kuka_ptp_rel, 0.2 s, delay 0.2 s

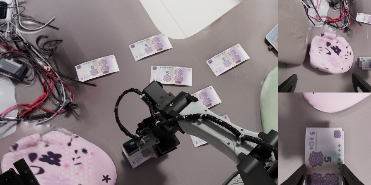R joints 13 89 51 -48 -25 -77, 235 -72 50, -5 42 -90, 100 2 -4, 61. L joints 13 78 99 -83 7 11, 283 245 305, 48 -2 -88, 1 -100 2, 94. Camera 113 32 950, 29 -17 -94, -50 -87 0

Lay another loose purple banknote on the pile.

R: PTP_REL {A1 -0.05, A2 0.09, A3 0.17, A4 -0.26, A5 -0.11, A6 -0.05}
R: GRIP(56.2)
